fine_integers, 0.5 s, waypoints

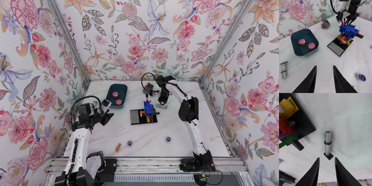R 436 -130 76, -4 -5 -100, 93 -38 -2, 37. L 272 257 189, 65 -51 -56, -63 -78 -2, 41. Camera -124 71 882, 63 -1 -77, 0 -100 1
43558,-13047,7552,25898,17396,-1054,3681,27151,25739,18936,23940,-8544,12747,4138

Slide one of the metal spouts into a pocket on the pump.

43600,-13686,7574,25546,17302,-1297,3748,27160,25761,18951,23945,-8537,12754,4206
